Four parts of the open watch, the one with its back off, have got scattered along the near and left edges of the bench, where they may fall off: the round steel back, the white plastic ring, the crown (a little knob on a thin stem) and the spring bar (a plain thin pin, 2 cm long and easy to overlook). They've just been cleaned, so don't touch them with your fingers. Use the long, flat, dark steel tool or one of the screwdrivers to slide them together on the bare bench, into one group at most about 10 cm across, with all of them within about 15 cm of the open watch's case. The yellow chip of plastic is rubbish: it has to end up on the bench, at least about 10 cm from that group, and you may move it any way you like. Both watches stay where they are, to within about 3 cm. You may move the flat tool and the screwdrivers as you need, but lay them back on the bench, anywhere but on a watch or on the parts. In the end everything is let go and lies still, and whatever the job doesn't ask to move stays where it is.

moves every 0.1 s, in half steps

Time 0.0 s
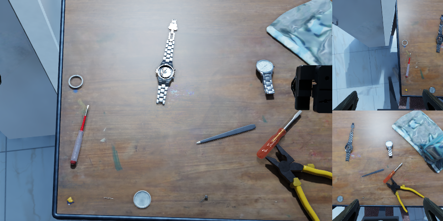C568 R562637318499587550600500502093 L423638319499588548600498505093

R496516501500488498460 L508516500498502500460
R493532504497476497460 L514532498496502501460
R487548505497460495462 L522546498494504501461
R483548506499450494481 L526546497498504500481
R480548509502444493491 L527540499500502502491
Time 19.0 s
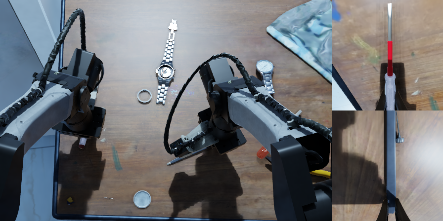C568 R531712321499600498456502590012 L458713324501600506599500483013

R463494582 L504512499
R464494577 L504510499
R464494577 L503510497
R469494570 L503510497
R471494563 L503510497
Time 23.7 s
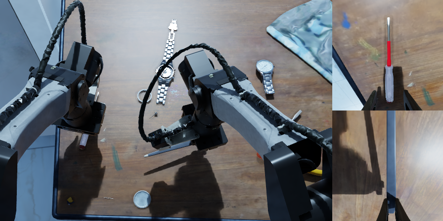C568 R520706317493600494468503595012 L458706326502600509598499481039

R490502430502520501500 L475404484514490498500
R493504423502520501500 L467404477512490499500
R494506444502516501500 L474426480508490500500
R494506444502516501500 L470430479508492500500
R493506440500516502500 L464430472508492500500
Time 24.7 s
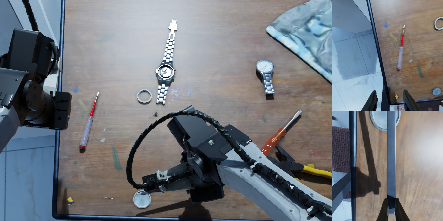C568 R518705291491600497481501598012 L446679321503597525600499492039

R501514423498520499500 L458430472513498501500
R504520435498520499500 L468442473511500501500
R508524442497518497500 L478458477506502500500
R504522453500516498500 L482468480
R502516468501514498500 L488474485504502499500
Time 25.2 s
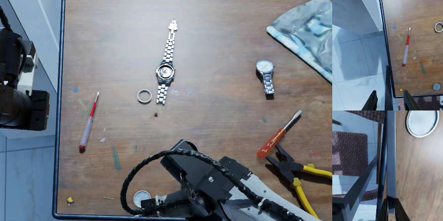C568 R518707279490599497488502599012 L440670318502596529600499495039

R503520487501512498500 L495478487506502500500
R504524499503510497500 L499484490506504500500
R503528505503506495500 L500486492506504500500
R505528505502504493500 L500488494
R504526509502504493500 L500490494
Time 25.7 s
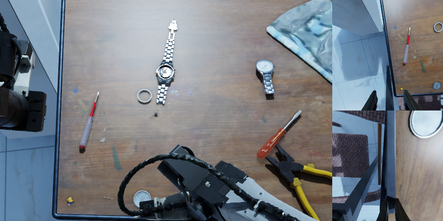C568 R518709278491600497491502600012 L439668317502595531600500494039

R505526513502502493500 L500492494
R505524513502502493500 L501496496
R506520509503502495500
R504512509 L500504498
R506510507 L500504498
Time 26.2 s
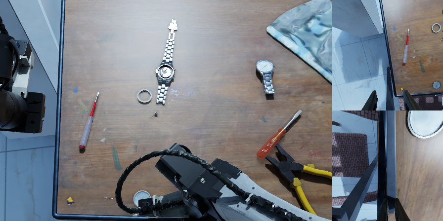C568 R517711279492600496492503600012 L439667317502595533600500493039

R505510505 L500504498
R507510504 L500504498
R507510502 L500504498
R508508498 L500504498
R506506499
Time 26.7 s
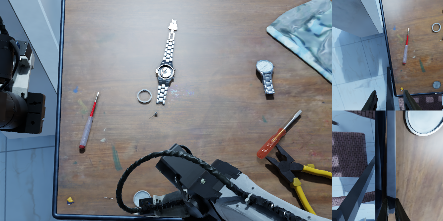C568 R518712280493600498492501600012 L439667316502595532600500493039

hold
hold
hold
hold
R501500498500500492500
R501500498502500483500
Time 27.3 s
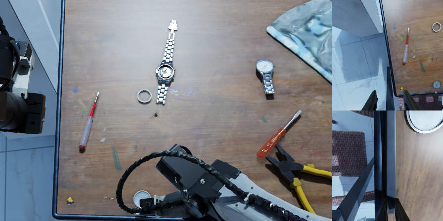C568 R519712280496600498492502600012 L439667316502595532600500493039

R500498502501500481500
R496492509502502485500
R496490517503502489500
R497492521504502491500
R496492534502502493500
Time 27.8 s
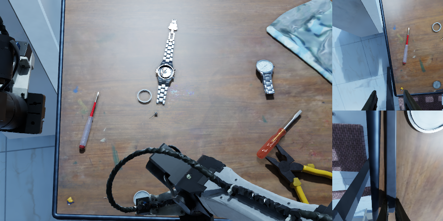C568 R518713282504600498492502600012 L439667316502595532600500493039

R496492542503502495500
R495492559
R491494570503498497500
R489494585503496497500
R487494592503494497500
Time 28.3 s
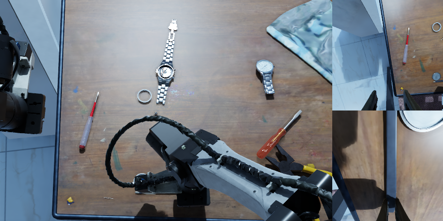C568 R518713293506600497495503600012 L439667316502595532600500493039

R489494571504494499500
R489494571504492499500
R490494575501492498500
R490494565501494498500
R491494570
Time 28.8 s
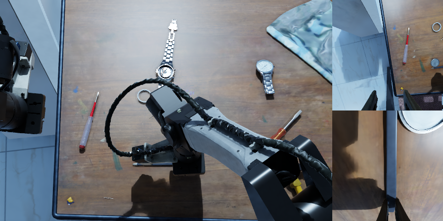C568 R516713308507600499494502600012 L439667316502595532600500493039

R493494570501494498500
R495494561
R495496567
R495494567499496496500
R493494560
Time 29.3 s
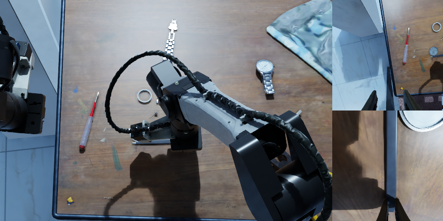C568 R515713322508600500494500600012 L439667316502595532600500493039

R494496557
R498496550497496495500
R499496552497496495500
R500496548497496495500
R501496529497496495500
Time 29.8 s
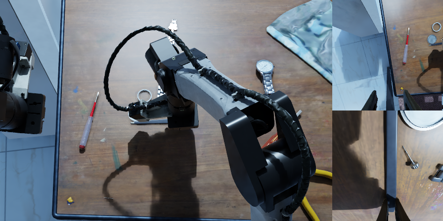C568 R513713333509600501493500600012 L439667316502595532600500493039

R503496518497496495500
R502494508496498499500
R503492503497498503500
R504478493496498507500
R499466482497498513500
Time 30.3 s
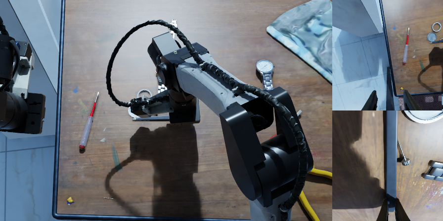C568 R515713334509600500493501600012 L439667316502595532600500493039

R495456481497498513500
R494446483499498511500
R492452492498498509500
R492464494498498507500
R491470498500498506500
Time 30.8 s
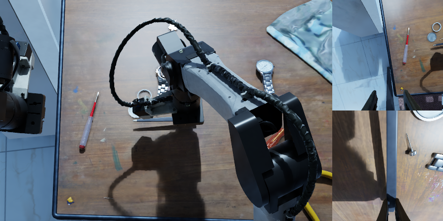C568 R515709332506600498493503600012 L439667316502595532600500493039

R490472501501498506500
R490472502502498508500
R490472502502498508500
R490474502503498505500
R492482502
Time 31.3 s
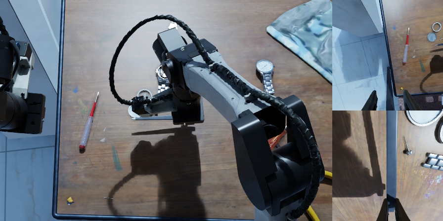C568 R514706332504600498492502600012 L439667316502595532600500493039

R496492501
hold
hold
hold
hold
R491506471500508500500
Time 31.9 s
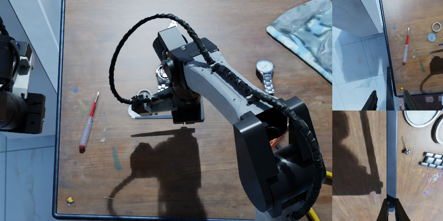C568 R514705332504600498492502600012 L439667316502595532600500493039

R484508444500514500500
R483508442500516500500
R479506433500520502500
R476506432502524501500
R479508425500526502500
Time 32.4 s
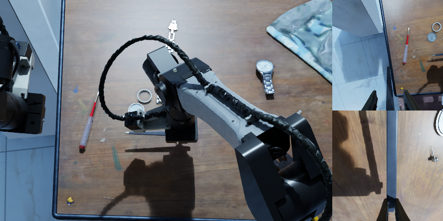C568 R511705320504600498499502600012 L439667316502595532600500493039

R473508420500528502500
R474508422502530501500
R476510424502530501500
R476510422500532502500
R476510422500532502500
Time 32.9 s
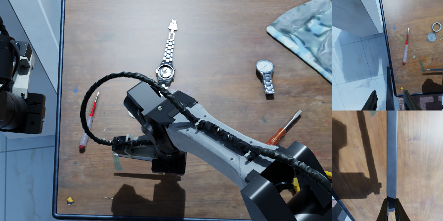C568 R505705304503600498510502599012 L439667316502595532600500493039

R479510425500532500500
R478510421500532500500
R477510419502534500500
R480510423502532500500
R480510423502534500500
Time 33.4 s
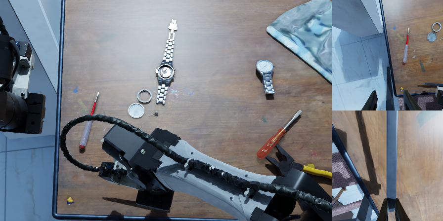C568 R500705287503600498522501597012 L439667316502595532600500493039

R480510423500536502500
R483510426500534500500
R485516434500532500500
R488520445502530500500
R492524453502528500500
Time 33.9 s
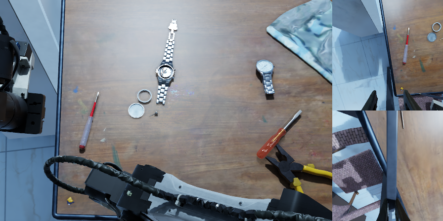C568 R496706273502600498535501594012 L439667316502595532600500493039

R494522462502524500500
R493520473502520501500
R499522490502516500500
R504526499501512498500
R508528506501508498500
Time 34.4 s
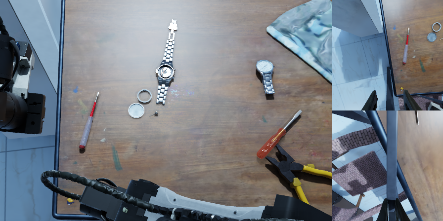C568 R494707269501600498541502591012 L439667316502595532600500493039

R508528506501506496500
R512530507500504494500
R513532511500504492500
R514532513500504492500
R515528509500504492500
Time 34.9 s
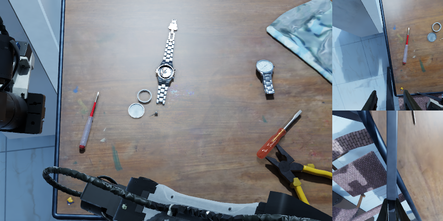C568 R494709270502600497543501590012 L439667316502595532600500493039

R512524505
R511522503
R511522503
R511522503
R511522503
R511518503
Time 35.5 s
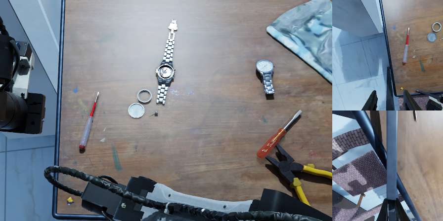C568 R495711270504600497544501590012 L439667316502595532600500493039

R505510505
R501504504
hold
hold
hold
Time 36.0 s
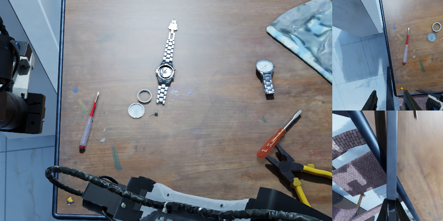C568 R495712271504600497544501590012 L439667316502595532600500493039

hold
hold
R502498500496500493500
R502498501492500484500
R503496503489500482500
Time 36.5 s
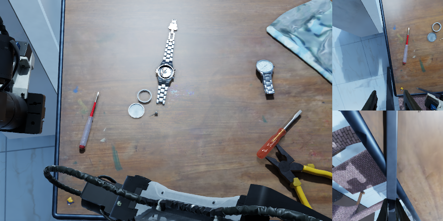C568 R496713271509599495544500590012 L439667316502595532600500493039

R498490507490498486500
R507488511493498489500
R512488513493498489500
R516490523494498491500
R519492532496498493500
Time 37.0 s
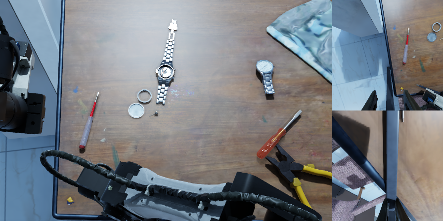C568 R497712275515599492545501589012 L439667316502595532600500493039

R520494538497496495500
R521494542497496497500
R520494544497494497500
R520494546497494497500
R518494547499494496500
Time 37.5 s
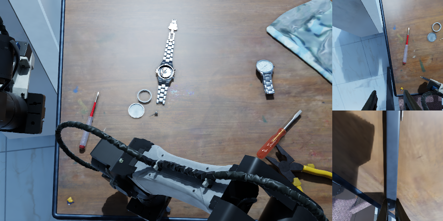C568 R501713283516598490546501589012 L439667316502595532600500493039

R520494546499494496500
R520494546499494496500
R521494548499492496500
R521494548497492497500
R521494548497492497500
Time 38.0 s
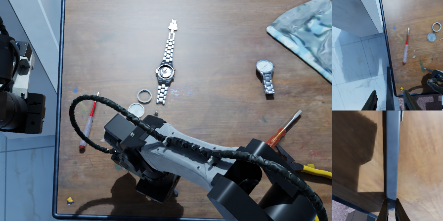C568 R505713293518598490546501589012 L439667316502595532600500493039

R521494548497494497500
R520494546499494496500
R520494546499494496500
R520494546497494497500
R521494548497494497500
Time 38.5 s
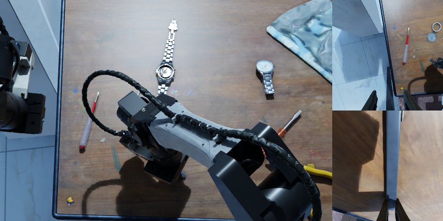C568 R509712302519598489546501589012 L439667316502595532600500493039

R520494546497494497500
R520494546497494497500
R520494544497494497500
R522496546497494497500
R522496546497494497500
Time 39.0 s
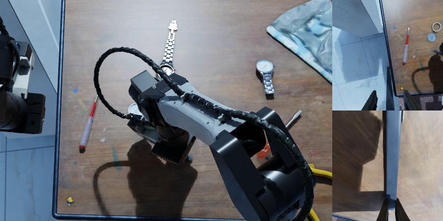C568 R513712312520597489546501589012 L439667316502595532600500493039

R521496542497494497500
R518496539497494497500
R514496529495494497500
R511496520495496495500
R507492511498496499500
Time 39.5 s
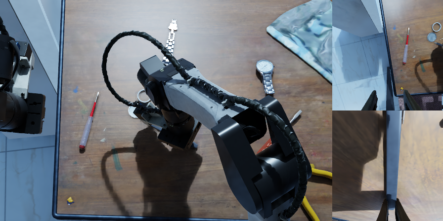C568 R516712319521597489545501589012 L439667316502595532600500493039

R505490503499496502500
R499478494502498508500
R494464485503498512500
R480468470505498511500
R466470465504498509500
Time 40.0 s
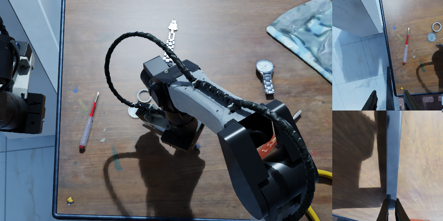C568 R517711317520597490544500590012 L439667316502595532600500493039

R458480465502500508500
R458488465500500506500
R467488469499504504500
R478488477499504504500
R481492482
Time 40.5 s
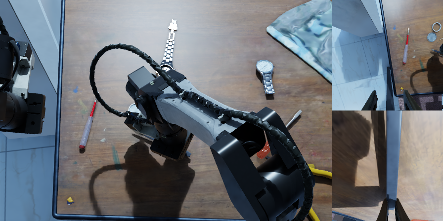C568 R512710312520598491542500591012 L439668316502595532600500493039

R483496484499504502500
R483500484498504500500
R483502484496504499500
R486506487
R491508490495502497500
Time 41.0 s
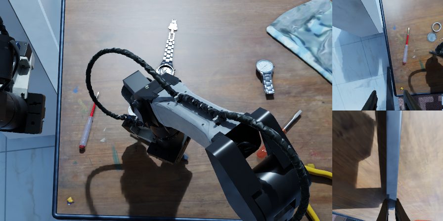C568 R510712311521597490543500590012 L439668316502595532600500493039

R492504492
R490500494
R490496494
R491496496
R491496496
R491496496
R491496496
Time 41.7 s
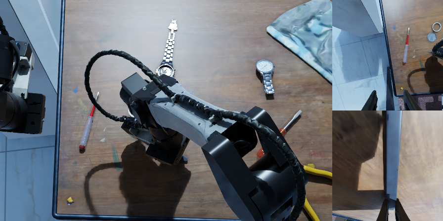C568 R510712310522597490543500590012 L439668316502595532600500493039

R493496498
R497496497
R499498496
hold
hold
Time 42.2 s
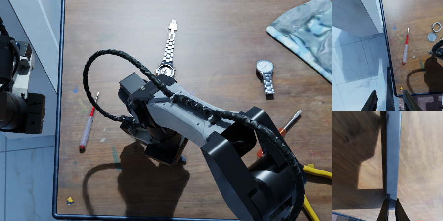C568 R509712310522597489544501590012 L439668316502595532600500493039

hold
hold
hold
R500500502500500500528
R500500502500500500528
R500500502500500500516
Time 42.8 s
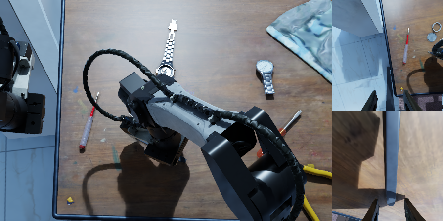C568 R509712310521597489544501590039 L439668316502595532600500493039

hold
hold
hold
R500492500
R500482500
R504446499505500511500
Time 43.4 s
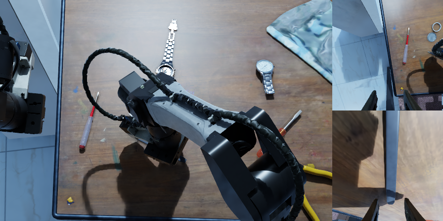C568 R509711310522597488544501590039 L439668316502595532600500493039

R508412498510500522500
R527376493517500535500
R548360488521498540500
R574370475518498539500
R585386468513494536500
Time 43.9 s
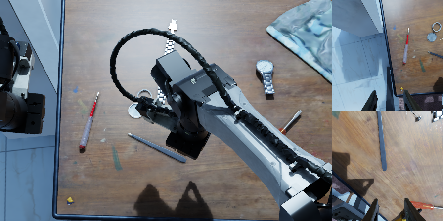C568 R517687310500600502547499588039 L439668316502595532600500493039

R584412466509492529500
R580430465505488521500
R548464469502486514500
R521488476498486507500
R500500485499488504500
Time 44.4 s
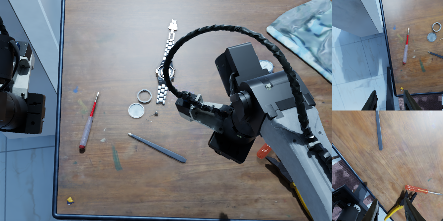C568 R530676306489599505547501588039 L439668316502595532600500493039

R496502491501492504500
R497502495501494504500
R497502497501496504500
hold
hold
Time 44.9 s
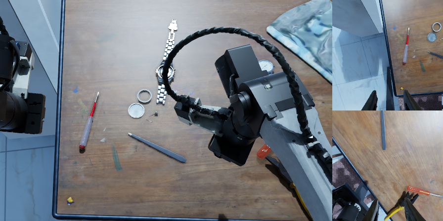C568 R529676305488599503544503590039 L439668316502595532600500493039

hold
R499498504
hold
hold
hold
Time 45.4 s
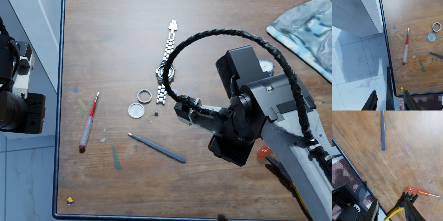C568 R529676305487599504544502590039 L439668316502595532600500493039

hold
hold
hold
hold
hold
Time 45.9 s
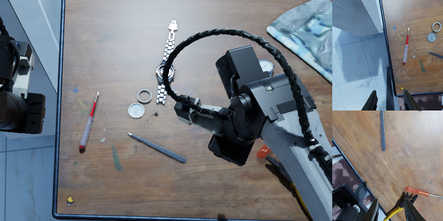C568 R529676305487599505544502590039 L439668316502595532600500493039

hold
hold
hold
hold
hold
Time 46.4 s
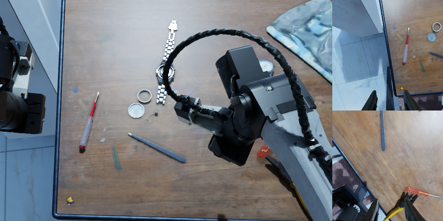C568 R529676305487599505544502590039 L439668316502595532600500493039

hold
hold
hold
hold
hold
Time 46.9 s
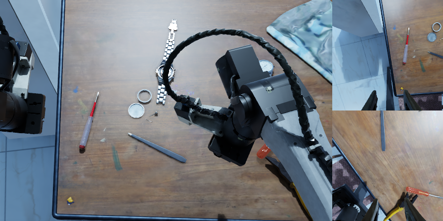C568 R529676305487599505544502590039 L439668316502595532600500493039

done
